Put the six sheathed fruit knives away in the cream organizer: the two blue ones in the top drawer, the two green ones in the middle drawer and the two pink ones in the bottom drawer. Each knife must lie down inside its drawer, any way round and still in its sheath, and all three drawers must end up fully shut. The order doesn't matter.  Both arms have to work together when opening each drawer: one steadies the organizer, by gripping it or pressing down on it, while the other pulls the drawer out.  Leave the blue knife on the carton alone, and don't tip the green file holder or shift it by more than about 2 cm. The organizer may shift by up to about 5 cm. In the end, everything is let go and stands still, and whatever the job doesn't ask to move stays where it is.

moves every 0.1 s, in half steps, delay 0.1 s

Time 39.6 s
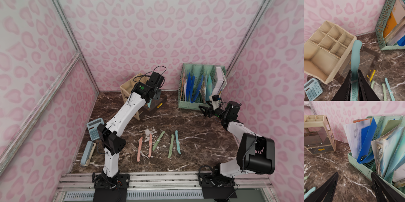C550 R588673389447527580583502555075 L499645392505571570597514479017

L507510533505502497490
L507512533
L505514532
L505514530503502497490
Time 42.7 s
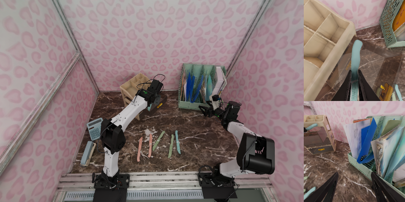C550 R588673389447527580583502555075 L499666398504575566596515477017

L497506507489506496500
L495516507482508500500
L496532501480508504500
L496554493473508508500
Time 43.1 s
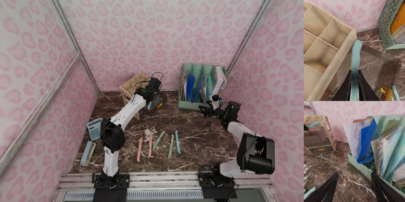C550 R588673389447527580583502555075 L499663400508574566596511475017

L495558487472508510500
L496550491473508508500
L494544491475506508500
L492544490475506508500
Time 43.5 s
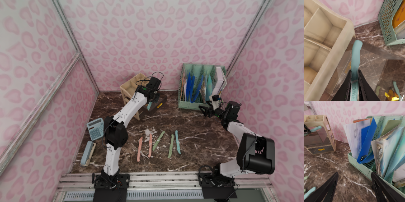C550 R588673389447527580583502555075 L499668401509580559595511471017

L492546490475506510500
L493542487479506509500
L493536487483504508500
L493530487487502505500
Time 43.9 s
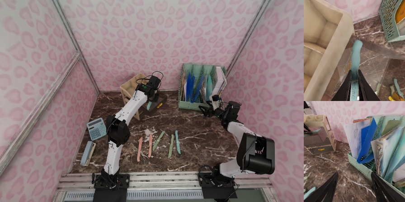C550 R588673389447527580583502555075 L499671401509585553594510468017

L495524489489502505500
L496522491491500504500
L494522493491500504500
L495522495493500504500
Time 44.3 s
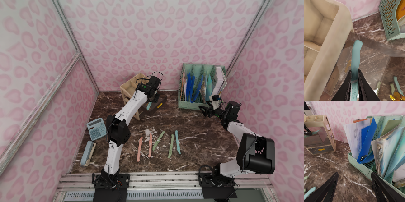C550 R588673389447527580583502555075 L499671400509585551594510467017

L497516497495500503500
L497508497
hold
hold
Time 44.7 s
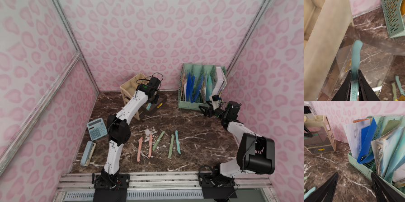C550 R588673389447527580583502555075 L498674400507587549594511467017

hold
L500500500500500500514
L500500500500500500506
hold
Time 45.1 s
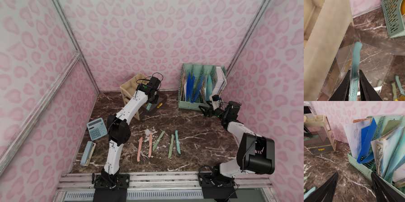C550 R588673389447527580583502555075 L498674400507587549594511467025

hold
hold
hold
hold
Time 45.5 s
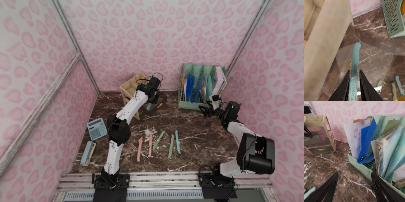C550 R588673389447527580583502555075 L498674400507587549594511467023

L505474495508502498500
L510450492513502495500
L509416494521502493500
L502380498530502489500
L500364500534502488500
L500358500536502488500
L509384484528500490500
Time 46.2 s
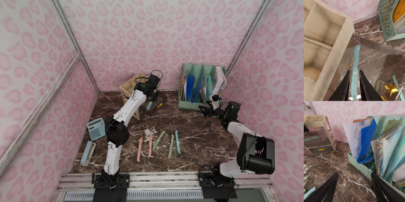C550 R588673389447527580583502555075 L498664400510583555594511467023

L516416464521500493500
L530444440513496493500
L536462422507494494500
L531470429505490495500
